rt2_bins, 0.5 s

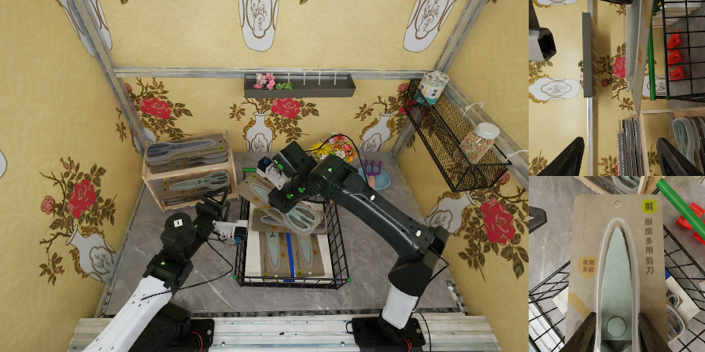R 293 20 275, 34 39 -86, 75 -66 0, 38. L 292 164 280, 87 -49 -7, -5 5 -100, 68. Camera -127 57 884, 64 0 -77, -1 -100 0

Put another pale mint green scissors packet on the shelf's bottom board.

0 128 128 128 128 128 128 255 117 111 126 124 123 112 62
